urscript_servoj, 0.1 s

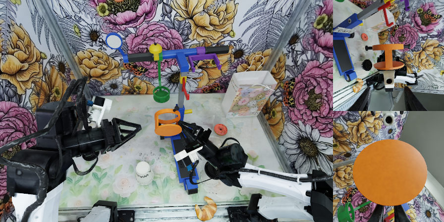R joints 56 72 38 62 0 -82, 216 15 392, 50 73 47, -14 -47 87, 15. L joints -7 59 103 -77 50 -41, 155 157 455, 44 -83 -35, -18 -46 87, 49. Camera -109 72 860, 64 -2 -77, -3 -100 0
servoj([0.9730, 1.2486, 0.6555, 1.0806, 0.0081, -1.4301]) # right
rq_move(213) # right
servoj([-0.1161, 1.0256, 1.7938, -1.3389, 0.8725, -0.7227]) # left
rq_move(122) # left

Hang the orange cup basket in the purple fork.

servoj([0.9840, 1.2897, 0.6808, 1.1243, -0.0688, -1.4621]) # right
rq_move(255) # right
rq_move(120) # left
